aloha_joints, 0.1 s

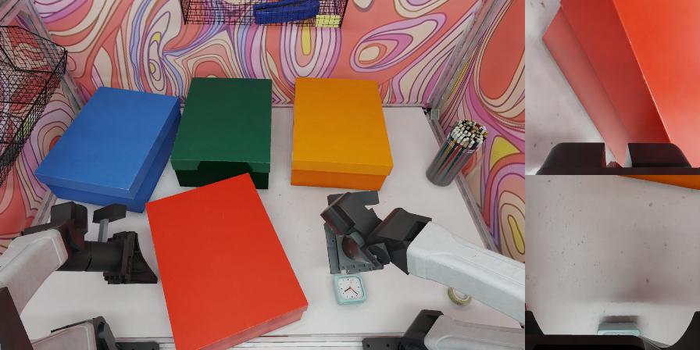R joints 43 65 41 -47 18 35, 166 -188 79, 44 -1 -90, 7 -100 4, 52. L joints 15 68 29 -46 45 19, 149 233 55, 24 -66 -71, -20 -75 63, 0. Camera -110 3 768, 60 -1 -80, -2 -100 1
[0.270, 1.180, 0.500, -0.802, 0.777, 0.333, 0.00, 0.754, 1.129, 0.707, -0.813, 0.308, 0.615, 0.70]

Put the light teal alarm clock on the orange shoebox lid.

[0.270, 1.180, 0.500, -0.802, 0.777, 0.333, 0.01, 0.801, 1.028, 0.658, -0.826, 0.335, 0.676, 0.86]
